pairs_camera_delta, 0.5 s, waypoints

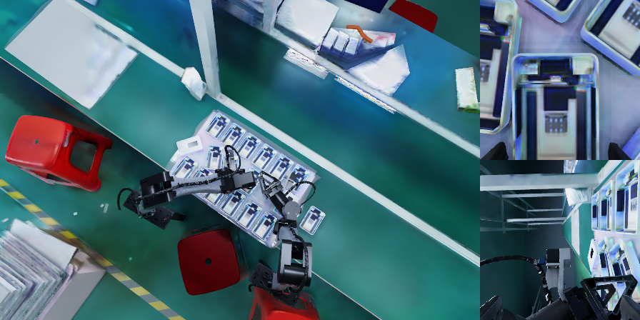R 86 64 1204, -58 -79 20, -1 25 97, 92. L -39 55 1305, 1 -21 98, 100 -1 -2, 79. Camera 1317, 0 -22 -97

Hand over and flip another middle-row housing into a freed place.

R: position x=+0 y=+0 z=+0 grip=+1 | L: position x=+1 y=+4 z=+12 rotation rx=-0.6 ry=-1.9 rz=-0.1 grip=-1
